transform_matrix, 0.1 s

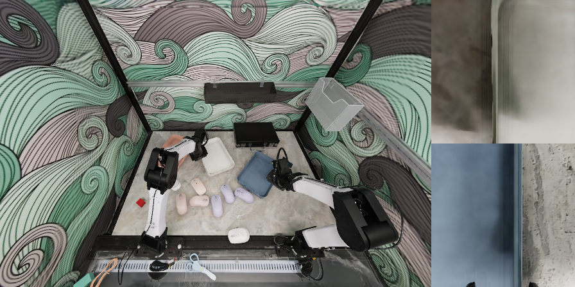R 310 -273 41, 46 -11 -88, -60 -77 -22, 36. L 476 156 33, 32 -8 -95, 38 -90 20, 37. Camera -60 56 796, 65 0 -76, 0 -100 0
right matrix: 0.654 -0.602 0.458 0.310 -0.630 -0.769 -0.112 -0.273 0.419 -0.215 -0.882 0.041; gripper: 0.036
left matrix: 0.867 0.384 0.317 0.476 0.428 -0.900 -0.079 0.156 0.255 0.204 -0.945 0.033; gripper: 0.037

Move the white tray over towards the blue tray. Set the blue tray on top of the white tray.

right matrix: 0.670 -0.603 0.434 0.304 -0.624 -0.773 -0.111 -0.277 0.403 -0.196 -0.894 0.030; gripper: 0.027
left matrix: 0.875 0.380 0.300 0.472 0.421 -0.903 -0.083 0.159 0.240 0.199 -0.950 0.025; gripper: 0.028
